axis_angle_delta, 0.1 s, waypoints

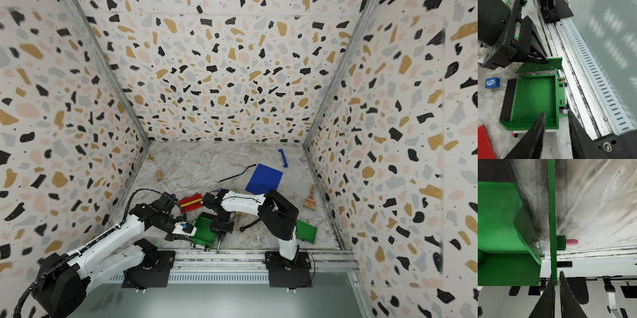R 76 2 50, -49 12 -87, -21 -98 -1, 7. L 77 129 94, -19 -69 -70, -96 28 -1, 33. Camera -133 -52 872, 64 -3 -76, 0 -100 4

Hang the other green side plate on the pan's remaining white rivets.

right position: 0.5 0.4 0.6; rotation: -0.24 0.27 -0.93 3.7; gripper: 0.1
left position: 0.0 0.0 0.0; rotation: 0.08 -0.97 0.22 0.6; gripper: 3.4
